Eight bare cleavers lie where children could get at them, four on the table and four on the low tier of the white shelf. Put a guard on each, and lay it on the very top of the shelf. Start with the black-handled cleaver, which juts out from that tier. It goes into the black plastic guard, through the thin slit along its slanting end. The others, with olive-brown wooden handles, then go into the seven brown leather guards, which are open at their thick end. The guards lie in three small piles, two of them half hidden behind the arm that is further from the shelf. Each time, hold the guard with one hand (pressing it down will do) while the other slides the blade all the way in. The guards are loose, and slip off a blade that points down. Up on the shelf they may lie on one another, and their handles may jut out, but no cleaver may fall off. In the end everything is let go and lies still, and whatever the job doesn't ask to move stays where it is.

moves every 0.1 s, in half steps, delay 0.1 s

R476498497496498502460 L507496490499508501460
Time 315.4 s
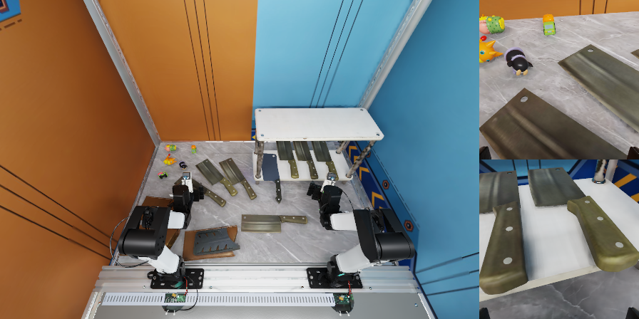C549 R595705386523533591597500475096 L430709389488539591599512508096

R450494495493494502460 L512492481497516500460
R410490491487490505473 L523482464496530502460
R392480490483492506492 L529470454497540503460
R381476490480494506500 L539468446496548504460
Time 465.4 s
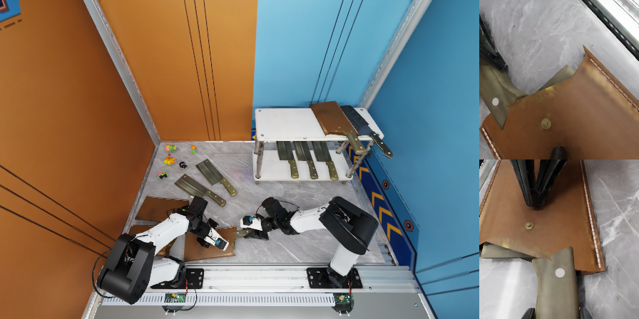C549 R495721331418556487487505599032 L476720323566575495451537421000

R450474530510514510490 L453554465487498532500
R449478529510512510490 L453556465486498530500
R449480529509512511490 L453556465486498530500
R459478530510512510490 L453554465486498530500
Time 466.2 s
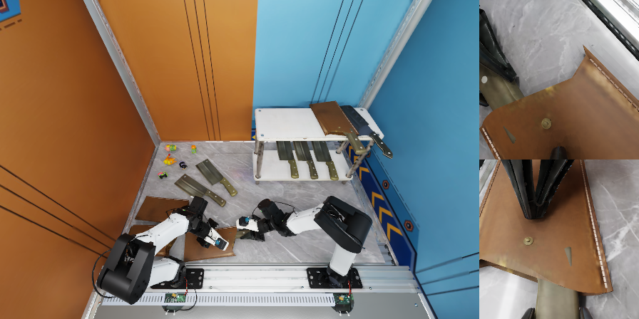C549 R491722330418555487488506599032 L476720323566575495451537421000

R470476532512510508490 L453554465486498530500
R470476532512510508490 L453554465486498530500
R470476532512510508490 L453554465487498532500
R470476532512510508490 L453554465487498532500
R471476531512510508490 L453554465487498532500
R473476532512510508490 L453556465486498530500
R478476526513508509490 L475520483494500516500
R485478522513504509490 L500484500500500500500
R485478522513504509490 L497464500
R485478522513504509490 L494444500
R485478522513504509490 L480414506496490504500
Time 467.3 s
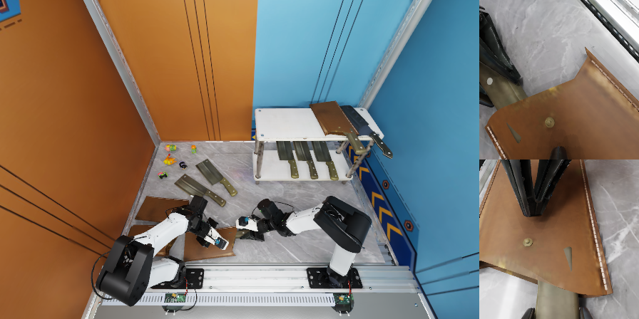C549 R491722330418555487488506599032 L476716324566575496451539422000

R487480520513504509490 L468398505489482509500
R487480520514504508490 L445412509482470513500
R487480520514504508490 L430436508474462517500
R488480522514504508490 L419470504467456518500
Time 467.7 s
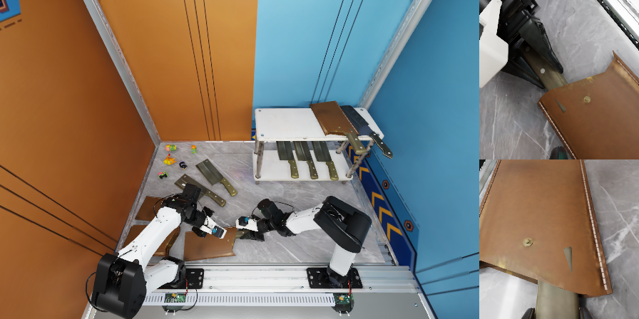C549 R491722330418555487489506599032 L471699330565576505461539417000

R487480520514504508490 L419484504464454518500
R487480520514504508490 L423492510464454515500
R488480522514504508490 L424492514466454513500
R487480520514504508490 L424492517468454511500
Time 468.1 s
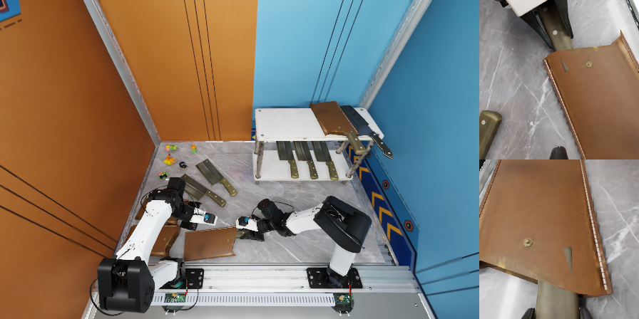C549 R491722330418555487489506599032 L458696335558581510481526405000

R487480520514504508490 L427492517469454510500
R487458529516506521490 L428492518469454507500
R489436536520508532490 L428494518469452504500
R509418549520516543490 L427494520469452504500
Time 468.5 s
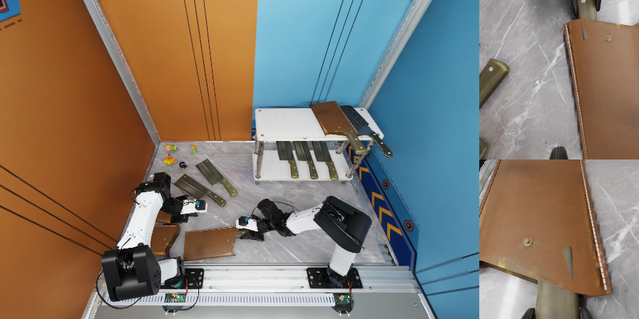C549 R491722330417554488489506599032 L446694340553584515505514401000

R528398561522522553490 L430494520469452501500
R547380579526530560490 L431492521469452501500
R551366589532532563490 L430492520469452498500
R556360590538534565490 L430492520469452495500
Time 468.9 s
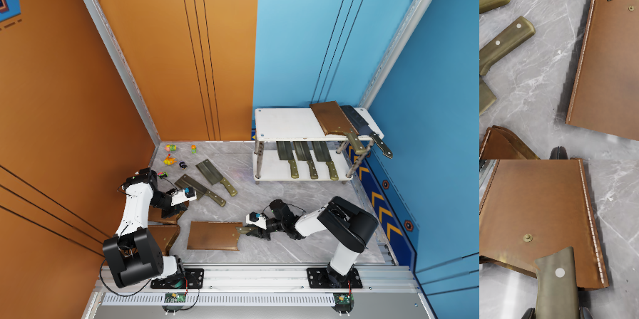C549 R501718337409542500504508600032 L435692346549585519530504405000

R560360588540534562490 L431494518467452494500
R570360584543536559490 L434494518469452493500
R574356582546538556490 L434492518468450490500
R581344578549540553490 L434492518470450488500
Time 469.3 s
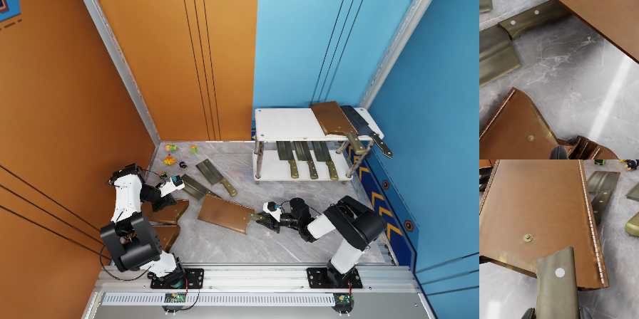C549 R513708348405523520522507597032 L423690352546586521552493415000

R586336572550542549490 L434492518471450487500
R586324558548544542490 L440492518471452484500
R584312548547544538490 L443492518472452483500
R571318533544538530490 L457494511477460484500
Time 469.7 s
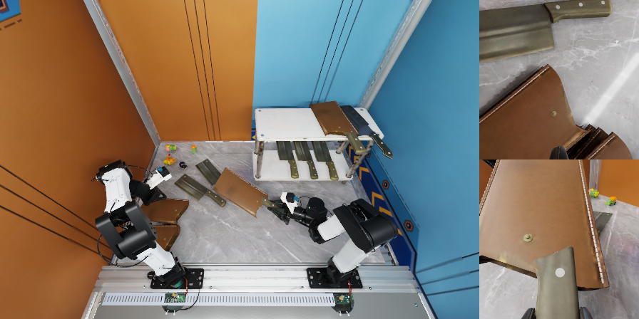C549 R525691357408503539539502592032 L412688357545586524570483431000

R563342526533538523490 L470496505481468485500
R555376521519536515490 L489496498485478486500
R549394524510536510490 L498498496490486488500
R551394531507540507490 L503500494491492489500
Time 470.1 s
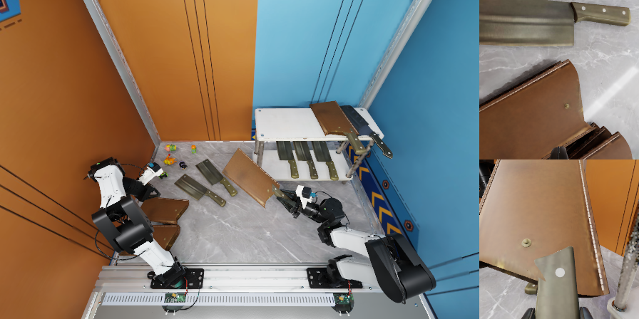C549 R531671354411491544545495589032 L407687358544586525577478441000

R554386536507542507490 L504502496493494490500
R560380542507546504490 L504502496494496492500
R562376542506550503490 L503502497494496492500
R570374546504554501490 L501502496494496492500
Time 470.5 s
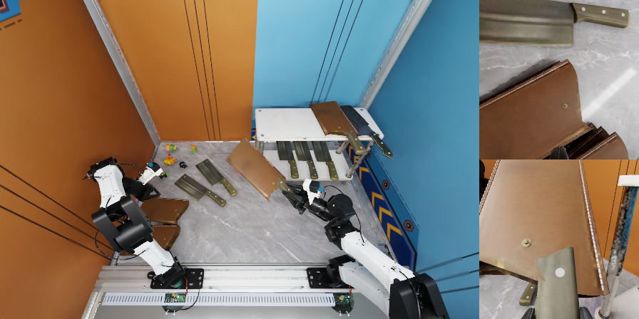C549 R535658356415492552552497585032 L408687358544586524578476442000

R575372545504558498490 L501502496494496492500
R583372552504564496490 L503502494496496493500
R588372558503568491490 L504502496496496493500
R593376562501572490490 L503502497496496493500
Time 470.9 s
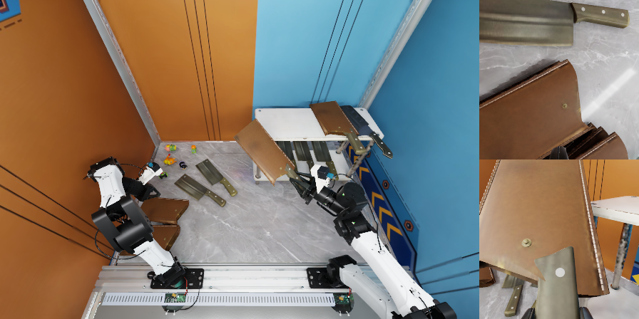C549 R542644360425498566566501575032 L408687358544586524578476442000

R597380563500574489490 L501502496496496493500
R599392564498574490490 L501502496496498493500
R599398564497572489490 L501502496496498493500
R598402561498572490490 L503502497496496493500
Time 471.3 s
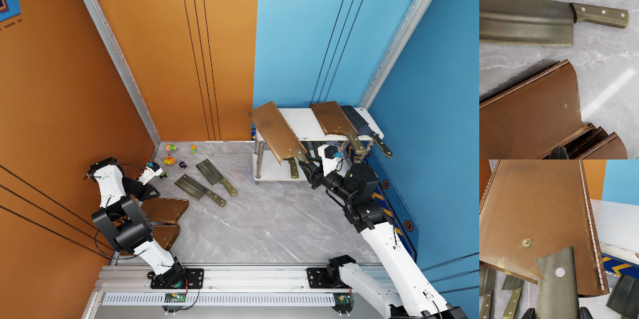C549 R550633369443512582582504557032 L408687358544586524578476442000

R598398561498570490490 L503502497496496493500
R598408559497568492490 L501502496496496493500
R597416557494566492490 L501502496496498493500
R593438553490564490490 L501502496496498493500
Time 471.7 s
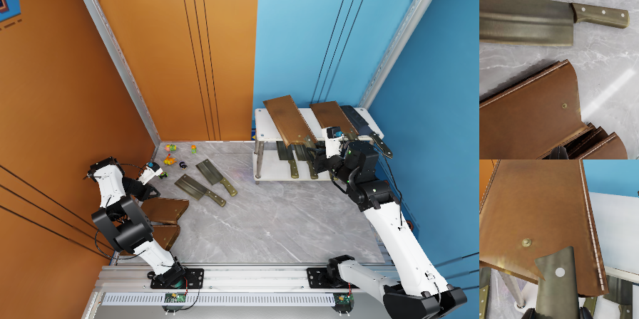C549 R559630379466530589594505535032 L408687358544586524578476442000

R588458552485560489490 L501502496496498493500
R577482544485552489490 L503502497496498493500
R568496536488542489490 L503504497496498493500
R555498523495532490490 L501504496496496493500
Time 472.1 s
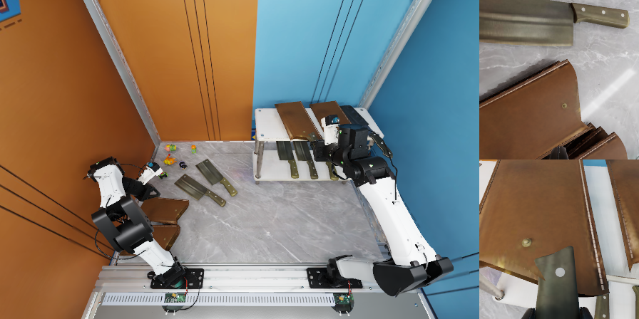C549 R565635386482550585598505518032 L408687358544586524578476442000

R549500518500526489490 L501504496496498493500
R547500519502526489490 L503504497496498493500
R548498522502524489490 L501504496496498493500
R548498528504524487490 L501504496496498493500
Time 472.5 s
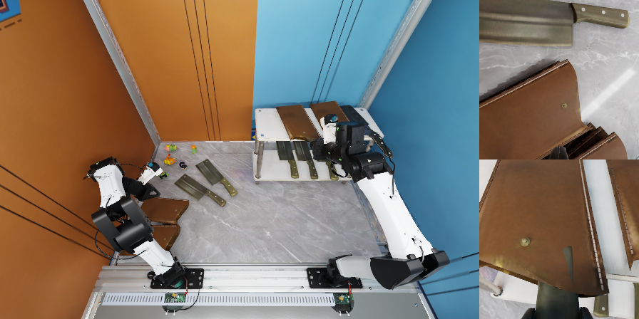C549 R565635386482551584598507517032 L408687358544586524578476442000

R546498532504524487490 L503502497496498493500
R546498527504524487490 L501504496496498493500
R546500524504524487490 L501502496496498493500
R546500521504522487490 L503504497496498493500
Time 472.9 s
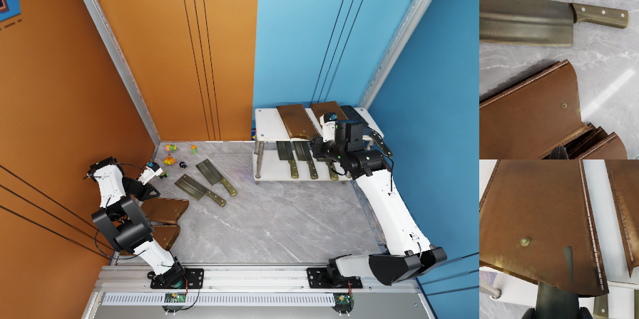C549 R565635388483552584598506516032 L408687358544586524578476442000

R546500518504522487490 L501504496496498493500
R546500518504522487490 L501504496496496493500
R546498518504522487490 L501504496496498493500
R546500518504522487490 L503504497496498493500
R546498518504522487490 L501504496496498493500
R546500518504522487490 L501504496496496493500
R546500518504522487490 L503504497496498493500
R546498518504522487490 L503504497496498493500
R546498518504522487490 L501504496496496493500
R546498518504522487490 L501504496496498493500
R546500518505522488490 L501504496496498493500
R546500518505522488490 L501504496496498493500
R546500518505522488490 L503504497496498493500
R544498517505522488490 L503504497496498493500
R544500517505522488490 L503502497496498493500
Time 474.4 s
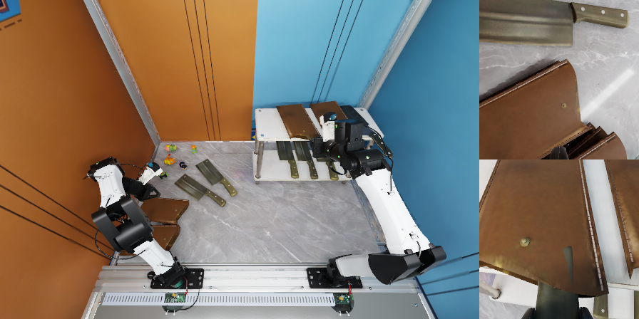C549 R565635388483552584599506516032 L408687358545586523578475442000

R543500515504522487490 L503500497497498494500
R540500513504520487490 L503500497497498494500
R540500513504520487490 L503500497497498494500
R541500511502520489490 L501500496497498494500
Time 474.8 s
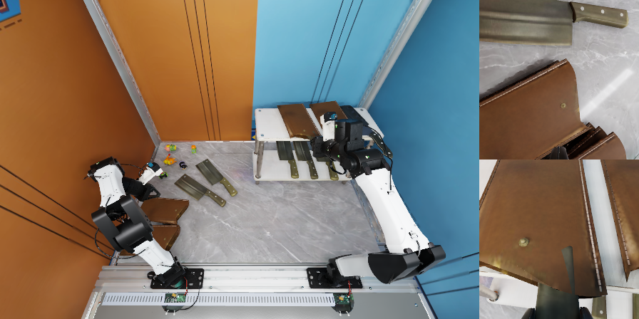C549 R566635389484552584599506515032 L408687358545586523578474443000

R540500510502520489490 L503500497497498494500
R540500510502520489490 L501500499498498496500
R540498510504520490490 L501500499498498496500
R540498510502520489528
R540498510502518489528
R540500510502518489525 L501500499498498496500
R530496506504514490500 L501500499498498496500
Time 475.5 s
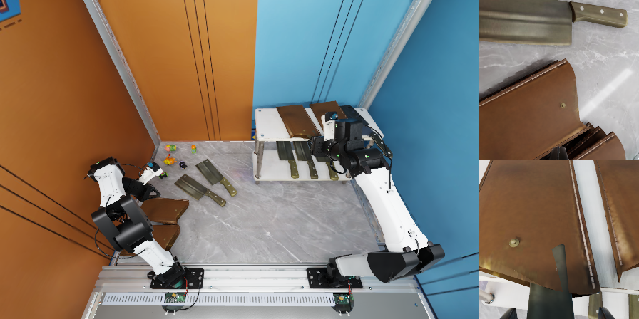C549 R568636390487552584599505512059 L408687358545586523578474443000

R524494503504512490500
R521494503504512490500
R521494503504510490500
R521494503504510490500
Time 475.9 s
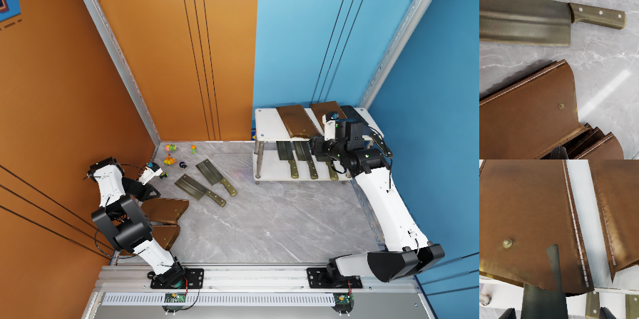C549 R568636390488552585599505511059 L408687358547585523578473443000

R520494502504510490500
R522472488504510490500
R525450474504510490500
R519430436503508491500
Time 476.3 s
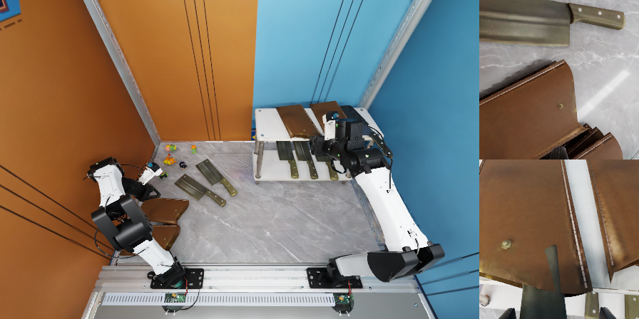C549 R569633389489551585599504510059 L408687358547585523578473443000

R513424400503506491500
R484464376498498490500
R454498364495492490500
R432534377494488489500
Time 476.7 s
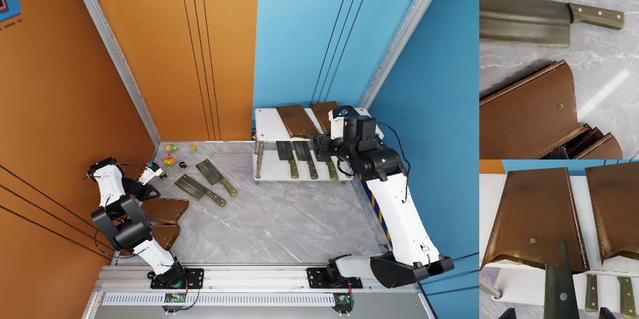C549 R563623375483548586599505516059 L408687358547585523578473443000

R427562399492490488500
R427584435491492486500
R426588459495494487500
R427584484501494490500
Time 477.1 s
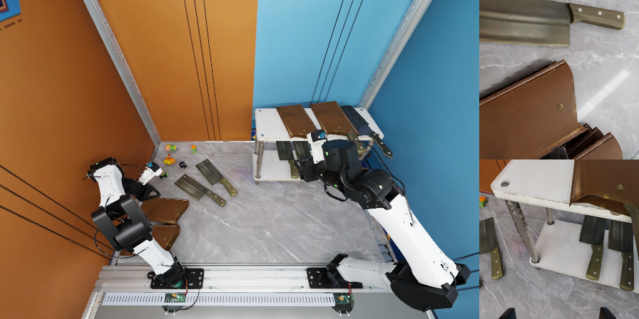C549 R544636360472555578595503532059 L408687358547585523578473443000

R422576501508492494500
R418570514513490498500
R410570523513488501500
R405572529513486501500
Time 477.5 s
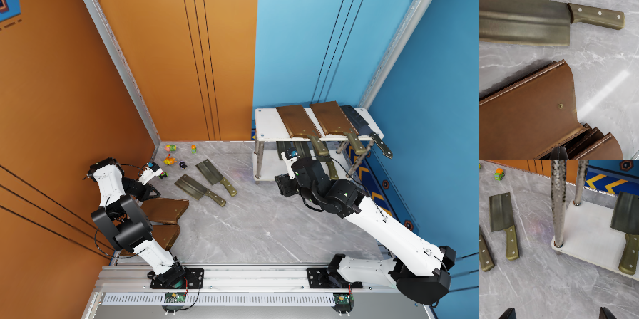C549 R529652359465558573591502542059 L408687358547585523578473443000

R399572532513484501500
R396570532511480502500
R392570531511476502500
R392572531511474502500
